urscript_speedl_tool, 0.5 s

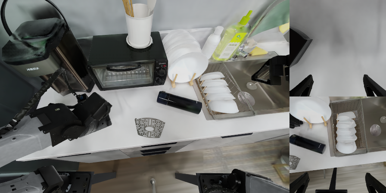R 352 253 214, 0 88 47, 100 1 -2, 93. L -209 489 171, -14 91 38, 92 -3 40, 84. Camera 563, -1 85 52, 100 1 0

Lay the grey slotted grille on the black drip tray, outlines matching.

speedl(in_tool([0.000, 0.000, 0.000, 0.00, 0.00, 0.00]), a=5) # right
rq_move(0) # right
speedl(in_tool([-0.020, 0.066, 0.006, -0.29, -0.02, 0.66]), a=5) # left
rq_move(42) # left
